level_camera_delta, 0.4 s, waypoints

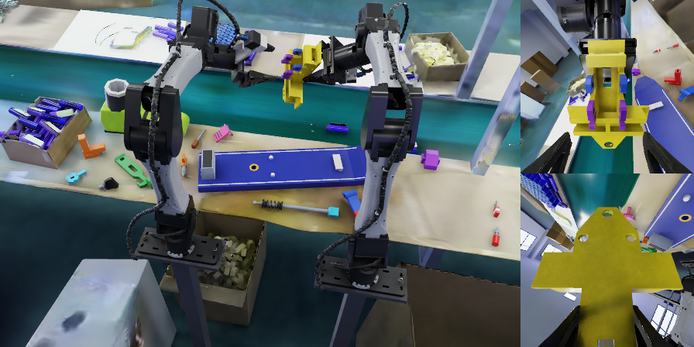R 118 682 963, -81 51 29, -1 48 -88, 52. L 23 657 950, 95 26 15, 0 49 -87, 75. Camera 970, 0 74 67, 100 0 0

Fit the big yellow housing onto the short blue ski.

R500500500500500500459 L543508505497502499499
